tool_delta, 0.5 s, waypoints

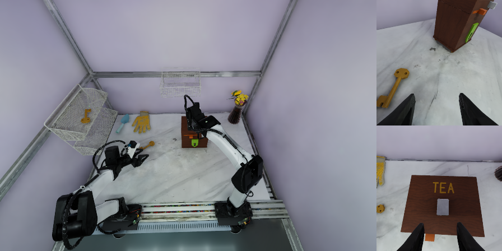R 44 629 525, -6 71 70, 100 1 7, 44. L -272 774 401, 67 42 61, 72 -16 -68, 59. Camera 904, 0 78 63, 100 0 0

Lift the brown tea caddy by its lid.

R505502502495501503501 L514508515486519524501
